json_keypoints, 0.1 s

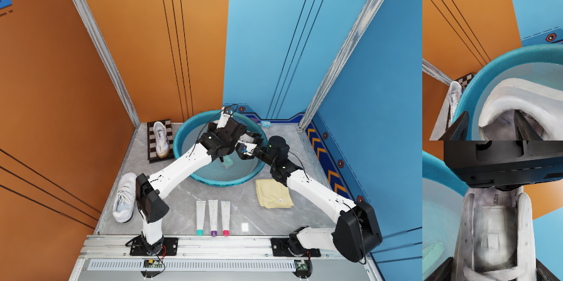R 376 -67 285, 73 67 -15, 50 -37 78, 81. L 407 43 339, 91 20 -37, 4 -92 -39, 50. Camera -124 57 882, 64 1 -77, 1 -100 0
{"right": {"points": [288.8, -147.2, 302.5, 350.4, -47.9, 245.0, 401.3, -85.2, 324.1]}, "left": {"points": [298.6, 19.3, 384.0, 408.7, 10.7, 325.4, 406.1, 74.9, 352.9]}}

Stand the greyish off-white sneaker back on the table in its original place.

{"right": {"points": [286.4, -152.9, 309.1, 359.5, -60.7, 270.5, 389.2, -84.5, 318.6]}, "left": {"points": [261.7, 26.8, 401.6, 371.7, 26.0, 342.2, 366.5, 88.8, 373.2]}}
